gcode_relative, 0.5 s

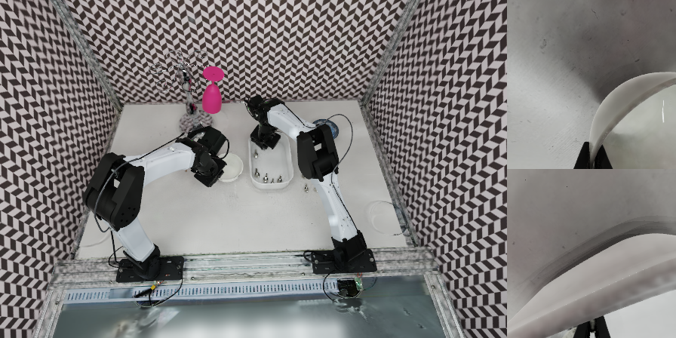R 456 -79 28, 12 2 -99, -53 -84 -8, 6. L 298 102 68, 20 -19 -96, 73 -63 27, 6. Camera -184 -2 891, 53 -3 -85, -4 -100 1

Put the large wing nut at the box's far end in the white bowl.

T1 G91 G1 X-31.6 Y28.5 Z78.7 A7.6 B0.0 C13.3 S0.0
T2 G91 G1 X0.0 Y0.0 Z0.0 A0.0 B0.0 C0.0 S0.0
